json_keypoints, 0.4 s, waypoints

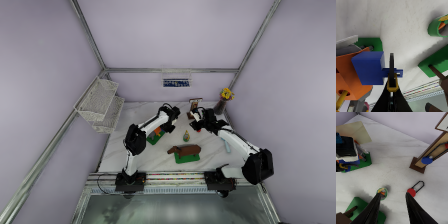R 343 -145 191, 56 39 -73, 56 -83 -1, 49. L 303 58 134, 6 5 -100, -63 -78 -7, 5. Camera -125 63 892, 63 -2 -77, -1 -100 1
{"right": {"points": [275.4, -192.0, 277.9, 323.8, -116.7, 190.9, 362.5, -173.4, 190.4]}, "left": {"points": [295.9, 52.5, 253.9, 295.0, 48.3, 133.3, 310.9, 68.0, 135.2]}}

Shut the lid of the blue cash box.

{"right": {"points": [275.5, -192.0, 277.9, 323.6, -116.5, 190.8, 362.5, -173.6, 190.2]}, "left": {"points": [295.9, 52.6, 251.0, 294.7, 51.6, 130.6, 307.2, 67.1, 132.0]}}
